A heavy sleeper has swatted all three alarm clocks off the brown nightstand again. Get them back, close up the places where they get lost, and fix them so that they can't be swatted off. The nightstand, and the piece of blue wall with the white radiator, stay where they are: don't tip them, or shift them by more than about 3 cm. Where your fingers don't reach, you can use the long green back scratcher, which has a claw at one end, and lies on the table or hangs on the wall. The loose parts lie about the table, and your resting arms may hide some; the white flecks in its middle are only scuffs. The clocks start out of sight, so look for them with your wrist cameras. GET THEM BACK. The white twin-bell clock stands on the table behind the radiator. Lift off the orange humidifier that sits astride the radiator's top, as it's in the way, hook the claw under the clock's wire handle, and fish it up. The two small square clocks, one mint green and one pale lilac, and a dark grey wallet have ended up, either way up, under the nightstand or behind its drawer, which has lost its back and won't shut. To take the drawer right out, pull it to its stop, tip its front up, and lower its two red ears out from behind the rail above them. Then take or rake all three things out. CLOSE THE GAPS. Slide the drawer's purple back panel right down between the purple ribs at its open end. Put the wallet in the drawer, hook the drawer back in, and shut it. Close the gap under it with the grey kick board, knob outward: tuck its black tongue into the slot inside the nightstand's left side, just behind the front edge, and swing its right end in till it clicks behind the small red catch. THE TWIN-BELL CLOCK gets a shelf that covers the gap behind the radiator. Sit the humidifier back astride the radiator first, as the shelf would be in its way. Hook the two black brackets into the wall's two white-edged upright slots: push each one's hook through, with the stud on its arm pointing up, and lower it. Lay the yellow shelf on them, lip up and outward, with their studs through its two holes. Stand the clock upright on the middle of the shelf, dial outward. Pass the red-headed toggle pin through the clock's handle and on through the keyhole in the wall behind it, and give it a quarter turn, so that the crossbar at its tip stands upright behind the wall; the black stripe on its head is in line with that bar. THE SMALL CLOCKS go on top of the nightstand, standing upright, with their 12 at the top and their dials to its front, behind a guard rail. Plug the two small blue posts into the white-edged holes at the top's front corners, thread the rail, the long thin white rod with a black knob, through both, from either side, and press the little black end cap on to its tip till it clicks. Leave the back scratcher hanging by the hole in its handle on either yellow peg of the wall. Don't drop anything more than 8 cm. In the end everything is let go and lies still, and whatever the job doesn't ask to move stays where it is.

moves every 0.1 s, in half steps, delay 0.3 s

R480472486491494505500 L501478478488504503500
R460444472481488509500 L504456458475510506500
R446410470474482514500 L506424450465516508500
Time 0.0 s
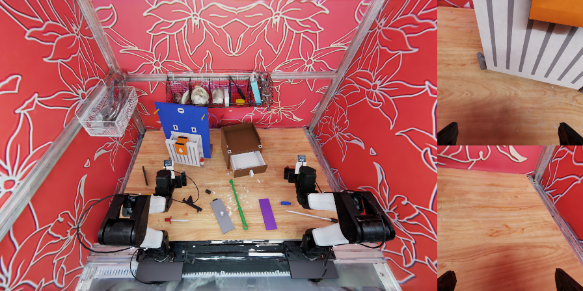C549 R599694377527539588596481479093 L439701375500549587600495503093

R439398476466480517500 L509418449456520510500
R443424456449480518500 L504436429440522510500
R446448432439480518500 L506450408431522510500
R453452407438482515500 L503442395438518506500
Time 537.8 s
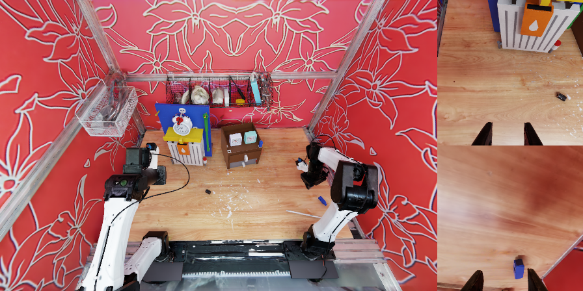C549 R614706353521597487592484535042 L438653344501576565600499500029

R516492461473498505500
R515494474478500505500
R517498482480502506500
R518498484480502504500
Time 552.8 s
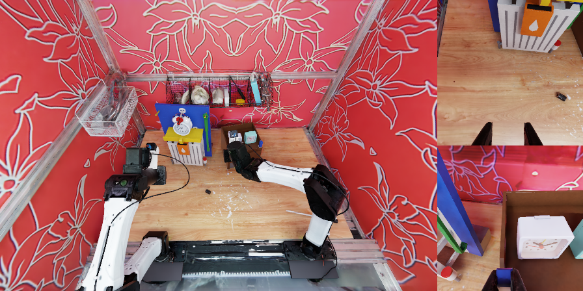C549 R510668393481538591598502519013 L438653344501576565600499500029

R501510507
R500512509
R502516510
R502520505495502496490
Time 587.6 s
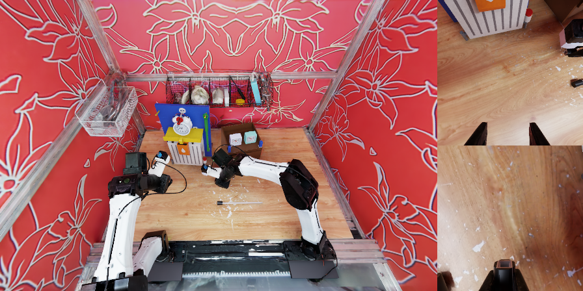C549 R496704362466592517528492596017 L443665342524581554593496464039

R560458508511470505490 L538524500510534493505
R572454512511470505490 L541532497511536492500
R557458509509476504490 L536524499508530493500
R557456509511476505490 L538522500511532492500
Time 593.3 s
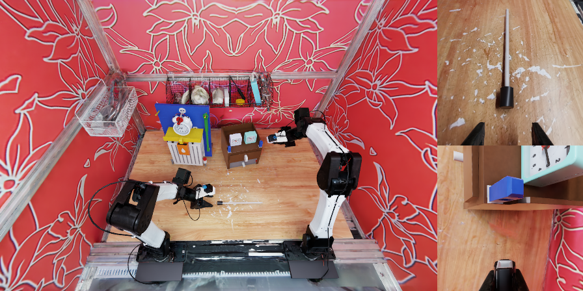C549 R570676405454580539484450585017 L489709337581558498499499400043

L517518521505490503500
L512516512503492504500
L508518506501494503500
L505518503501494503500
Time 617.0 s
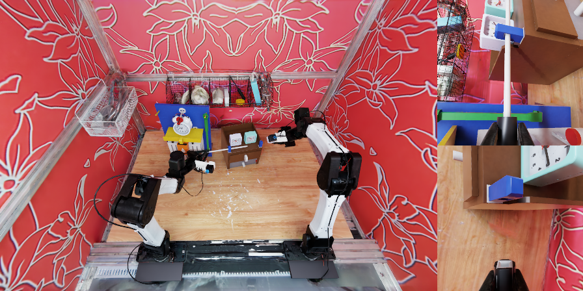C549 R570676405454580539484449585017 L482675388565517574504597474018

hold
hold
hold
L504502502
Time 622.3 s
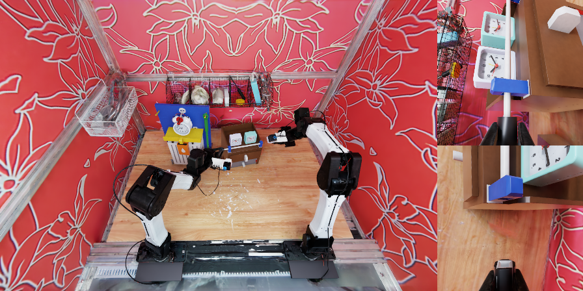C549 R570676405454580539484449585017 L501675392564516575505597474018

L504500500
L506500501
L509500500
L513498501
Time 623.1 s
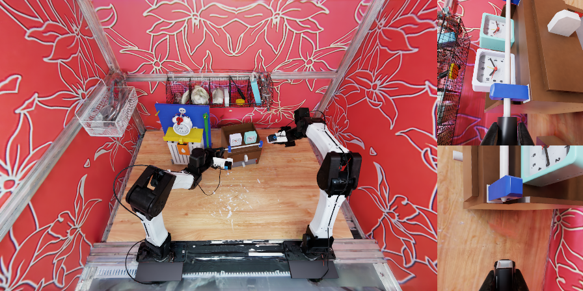C549 R570676405454580539483449585017 L503675392564518575505596473018

hold
hold
hold
hold
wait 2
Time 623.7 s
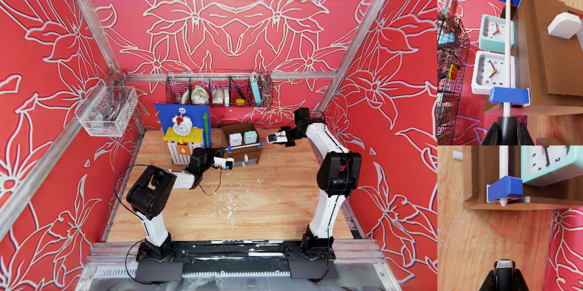C549 R570676405454580539483449585017 L504675392564518575505596472018

hold
hold
R493500501500504500490 L502500501
R484498501502506501490 L504500502
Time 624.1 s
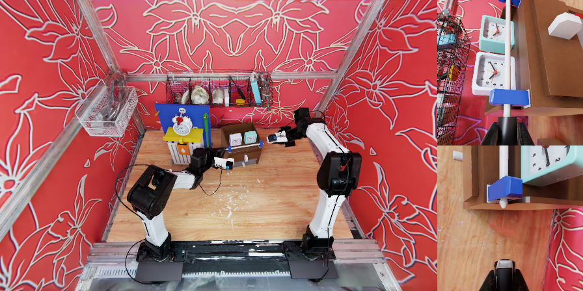C549 R570676405454580539483449585017 L504675392564517575505596473018

R480500500500508500490 L507500503
R475496497502510501490 L508500502
R480488500504508500490 L506502501
R486482498504508500490 L504502500
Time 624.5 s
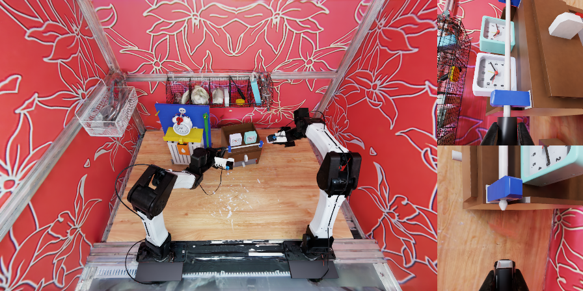C549 R569677405455580539484450585017 L504675393564517575504597474018

R487478499506506501490 L504502500
R486478496504506500490 L506502501
R484482492 L506502501
R489482495 L504502500
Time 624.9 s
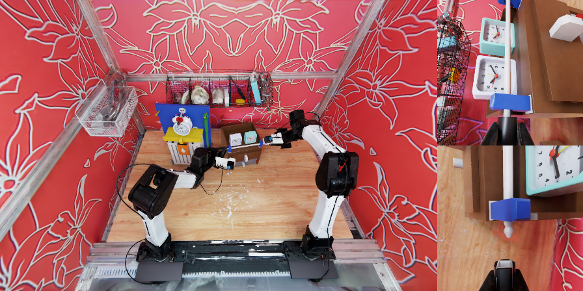C549 R566679404455581538486451586017 L506675393564517575504597475018

R495482497504504500490
R500480500506504501490
R500480500506504501490
R500480500506504501490
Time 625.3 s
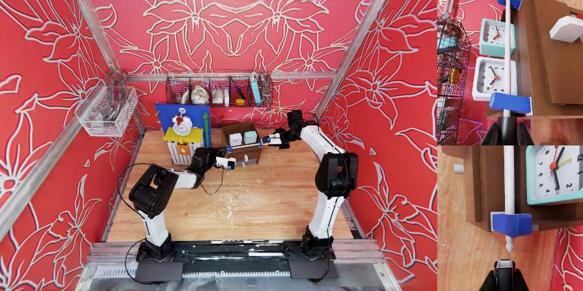C549 R564678403456581538486452586017 L506675393564517575504597475018

R500480500
R499482502
R499490502
hold
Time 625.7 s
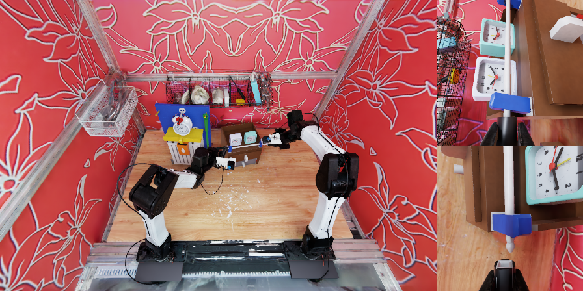C549 R564678403456581539487451586017 L506675393564517575504597475018

hold
hold
hold
hold
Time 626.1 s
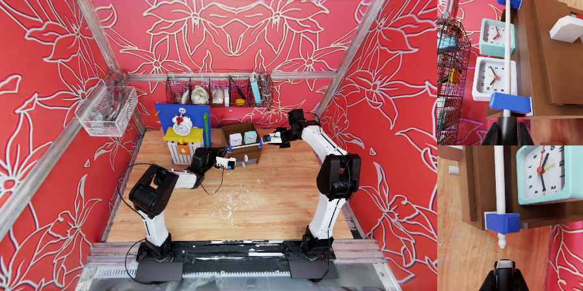C549 R564676404456580542488449585017 L506675393564517575504597475018

R496502498498498499490
R490502498
R486502496498496499490
R485502495
R486502496499496502490
R488502497499496502490
R488502497
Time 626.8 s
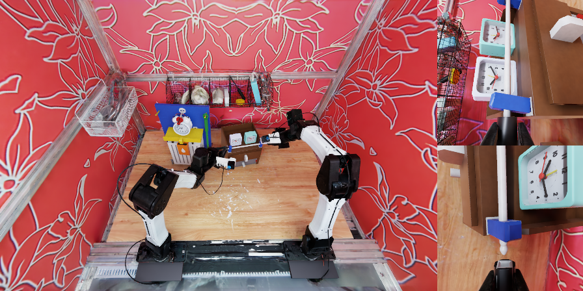C549 R562676403456580541487449585017 L506675393564517575504597475018

R486500498500496500490
R484500497500494500490 L504502500
R484500497 L507502499
R486500498 L509500500
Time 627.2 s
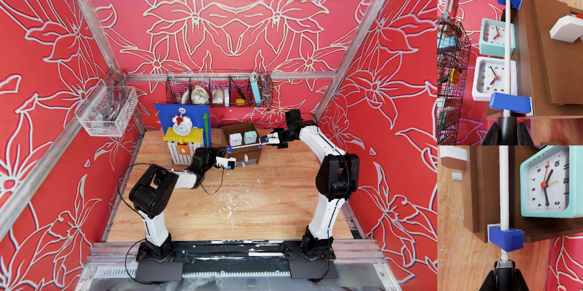C549 R561676403455580540486449585017 L506675393564517575504597475018

R481500498499494502490 L511502501
R478500496499492502490 L511500501
R474500494499492502490 L511502501
R474500494497492501490 L512502499
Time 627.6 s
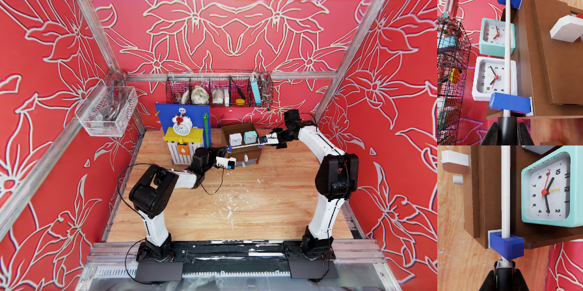C549 R559676403455580540485449585017 L506675393563517575504597475018

R474500494497492501490 L512502499
R474500494498492504490 L512502499
R477502493496492503490 L512502499
R486502496496494505490 L512502499
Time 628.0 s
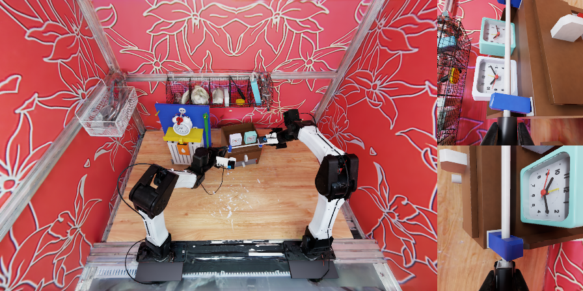C549 R559676403456580541484448584017 L506675393563517576504597475018

R491502496496496503490 L512502499
R493502497496496503490 L512502499
R493502497 L512502499
R493502497 L510502498
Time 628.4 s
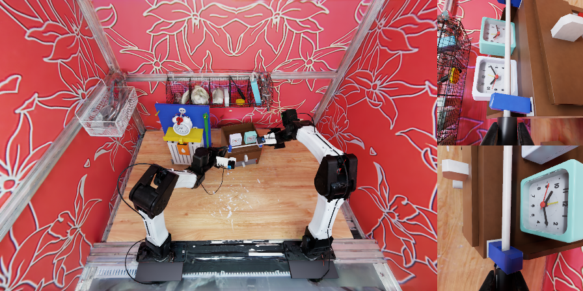C549 R557676402455580540483448584017 L506675393563517576504597475018

R493502497 L512502499
R495502497 L510502498
R495502497 L510502498
R495502497 L510502498
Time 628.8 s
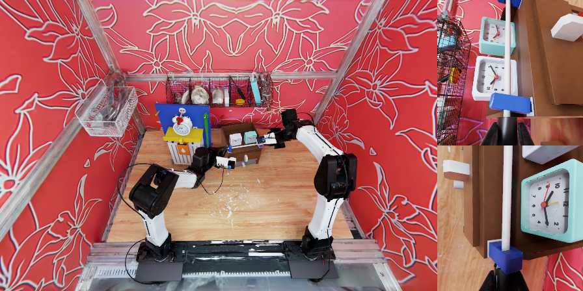C549 R557676402455580539482449584017 L506675393563517576504597475017

R495502497 L511502496
R495502497 L510502498
R495502497 L510502498
R494502499 L510502498
R495502497 L511502496
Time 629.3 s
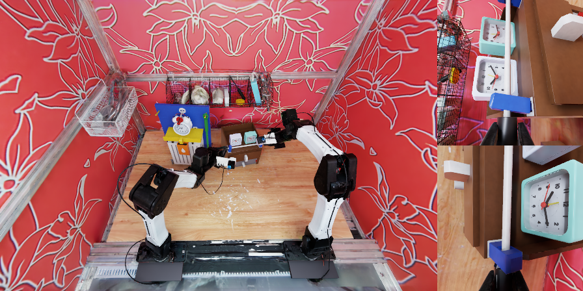C549 R557676402455580539482449584017 L506675393563517576504597475017

R495502497 L509504495499500497490
R495502497 L507504494
R495502497 L505506494
R496502498 L505508494499498497490
R496502498 L503508493
R496502498 L503508493
R496502498 L503508493
R496502498 L503508493
R496502498 L503508493
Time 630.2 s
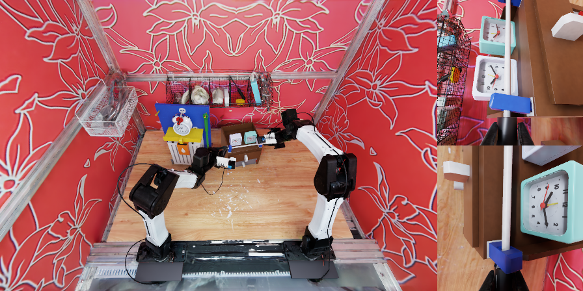C549 R557676402454580539482449584017 L506675393562517576504597475017

R496502498 L503508493
L503508493
L503508493
L503508493
L503508493
L503508493
L503508493
L503508493
L503508493
L503508493497500496517
L503508493497500496517
L503508493498502495515
L500492496500500491500
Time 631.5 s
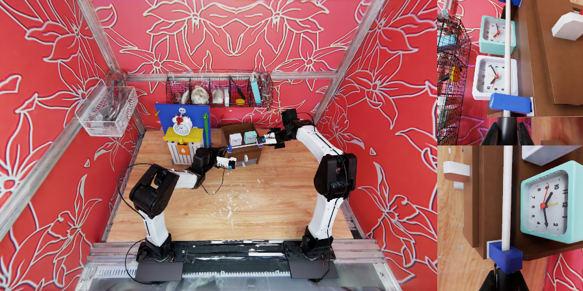C549 R557676402454580539482449584017 L506675393562517577504597476018

L500490496501500489500
L500492496500500491500
L483484483501500494500
L470480475502498496500
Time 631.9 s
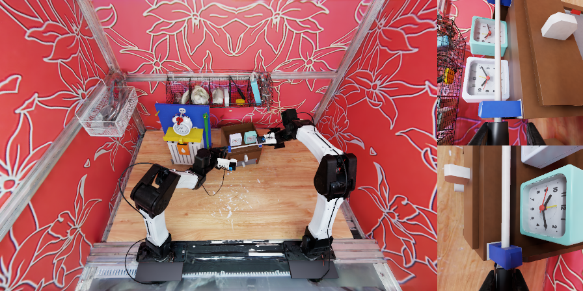C549 R556675402453579539482449584017 L507677393561520577501597474034

L464476474
L461476475
L463478480
L463480485503494499500
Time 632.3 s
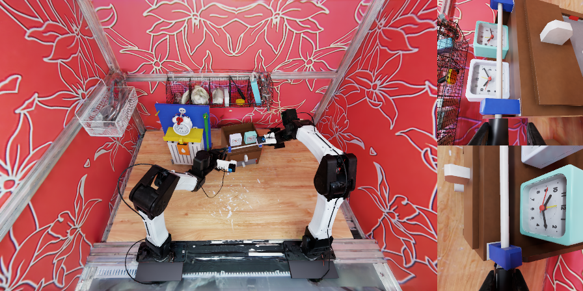C549 R556675402453579539482449584017 L506677390563518576503597475034

L469450496511492494500
L472410509524492487500
L474394512529490485500
L473398511529490485500
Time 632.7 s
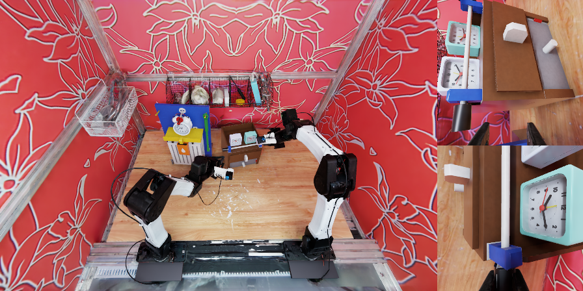C549 R556675402453579539482449584017 L503686382562530572496593464034

L473404511528490487500
L474406517528490487500
L478406523529490485500
L481406526529490485500
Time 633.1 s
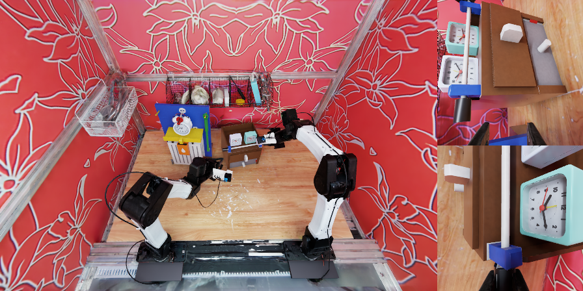C549 R556675402453579539482449584017 L501685380562531572496593464034

L481408526529490485500
L480406528529490485500
L480406528529490485500
L485410526528492487500
L493426519523494489500
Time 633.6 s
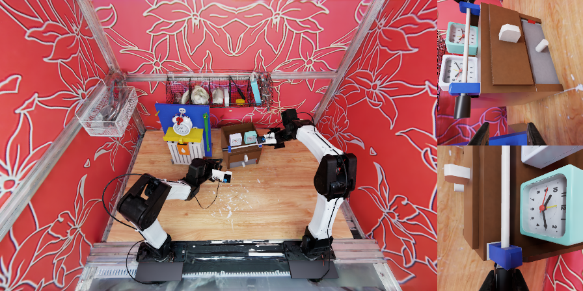C549 R556675402453579539482449584017 L500685379562531572496593463034

L500450513517496492500
L501466512511498494500
L501480507508498497500
L500490504
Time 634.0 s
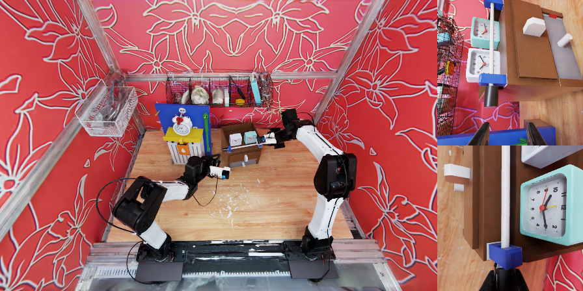C549 R556675402453579539482449584017 L498677381561522576501596471034

hold
hold
L502504501
L500504500
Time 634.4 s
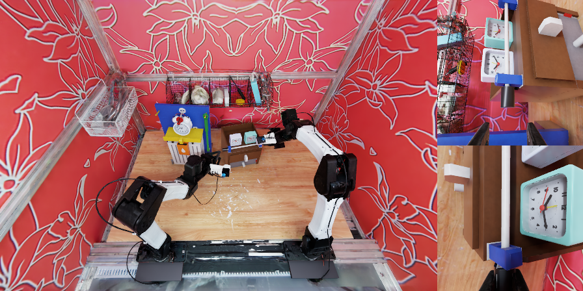C549 R556675402453580539482449584017 L498673382561517578504597476034

L501504498
L501506498
L501506498
L501506498
L501506498
L501506498
L513510515496502498500
L520514527495504497500
L525518532495504497500
L525518527495504496500
L524514520495506496500
L523508517496506494500
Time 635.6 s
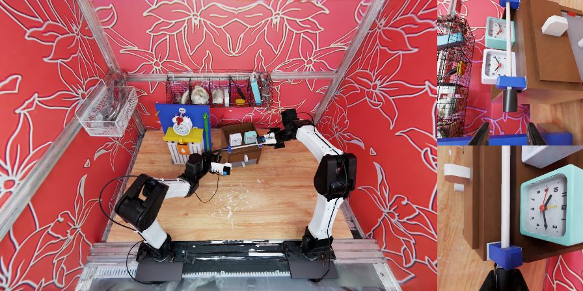C549 R556675402453580539482449584017 L500673385561517578503597476034

L523504513496506494500
L520506509496506494500
L521508508498506495500
L521508508497506496500
